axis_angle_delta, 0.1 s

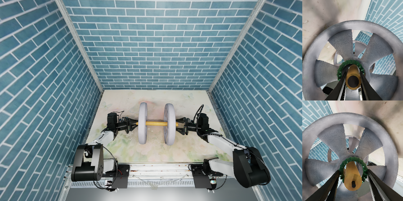R 263 -116 146, 32 89 -32, -61 -7 -79, 61. L 282 163 141, 37 -89 -28, 57 -2 82, 29. Camera -109 75 879, 63 -2 -77, -1 -100 1

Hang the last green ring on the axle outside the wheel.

right position: 0.0 0.1 0.1; gripper: 9.0
left position: 0.0 0.0 0.0; rotation: -0.25 -0.27 -0.93 0.1; gripper: 0.0
